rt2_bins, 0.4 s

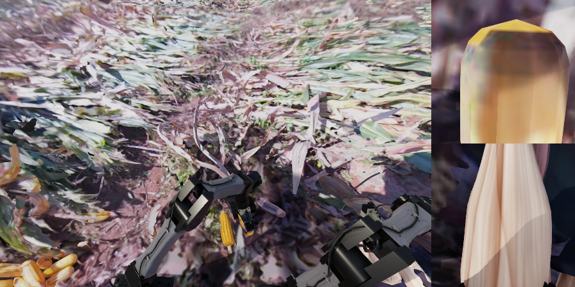R 138 -527 307, -6 -10 -99, 2 -99 10, 54. L 286 -116 156, -19 -18 -96, -29 95 -12, 51. Camera -113 -19 1023, 70 5 -71, 6 -100 -1

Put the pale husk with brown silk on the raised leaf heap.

0 127 128 128 127 128 128 118 128 128 118 130 130 128 126
